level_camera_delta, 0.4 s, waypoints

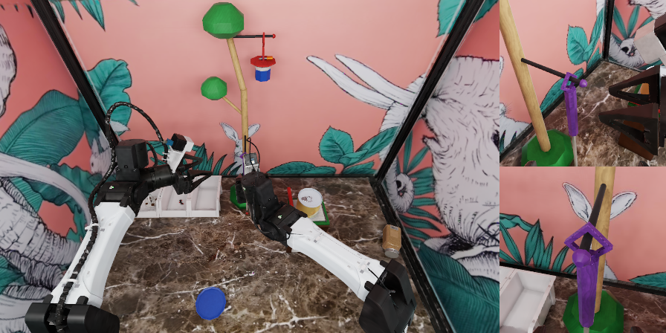R -9 565 519, -18 27 95, 98 -2 19, 49. L -137 492 484, 82 26 52, 53 1 -85, 58. Camera 882, -1 71 70, 100 1 0

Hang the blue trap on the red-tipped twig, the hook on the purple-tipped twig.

R504492494501501502501 L500500500500500500501
